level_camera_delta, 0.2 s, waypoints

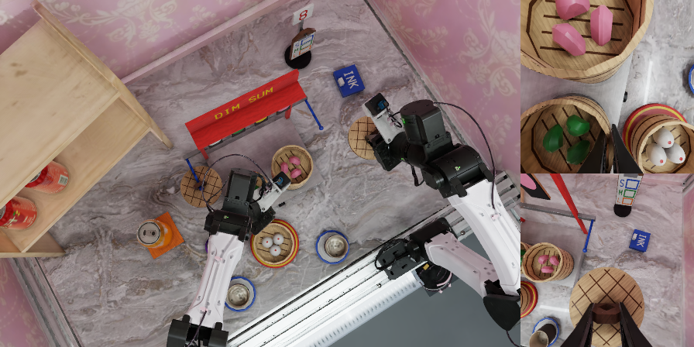R 247 925 251, -35 83 44, 78 0 62, 30. L 7 1074 120, 36 89 27, 65 -3 -76, 8. Camera 1144, 0 98 18, 100 0 0

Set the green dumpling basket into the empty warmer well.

R500500500500500500486 L500488504502500500492
